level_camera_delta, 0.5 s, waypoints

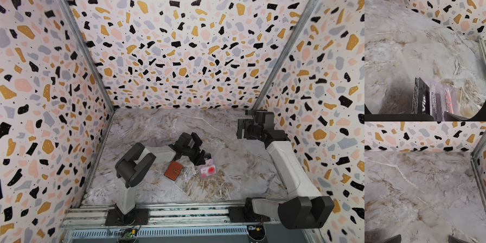R 353 650 478, -1 66 75, 100 -1 2, 73. L 136 822 414, 87 48 12, 31 -32 -89, 62. Camera 883, 2 75 66, 100 -3 0

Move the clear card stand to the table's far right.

R500500500 L504501500501500499501
